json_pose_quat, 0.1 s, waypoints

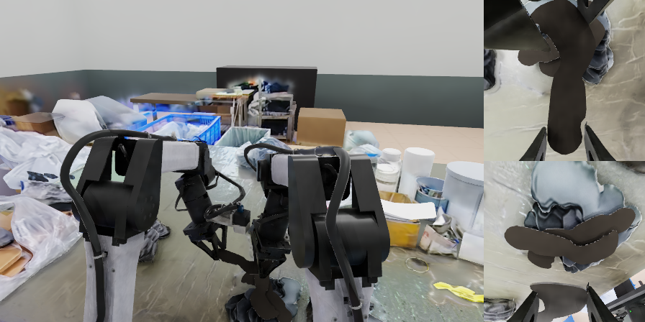R 335 -6 102, -8 21 -97, -92 -39 0, 43. L 352 98 113, -7 -39 -92, -99 16 1, 36. Camera -170 -83 560, 90 22 -37, 23 -97 0
{"right": {"position": [0.335, -0.006, 0.102], "rotation": [0.064, -0.830, 0.547, 0.092], "gripper": 0.043}, "left": {"position": [0.352, 0.098, 0.113], "rotation": [0.156, 0.635, -0.746, 0.125], "gripper": 0.036}}

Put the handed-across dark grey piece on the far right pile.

{"right": {"position": [0.334, -0.007, 0.100], "rotation": [0.054, -0.830, 0.546, 0.096], "gripper": 0.030}, "left": {"position": [0.353, 0.098, 0.113], "rotation": [0.158, 0.640, -0.741, 0.127], "gripper": 0.023}}
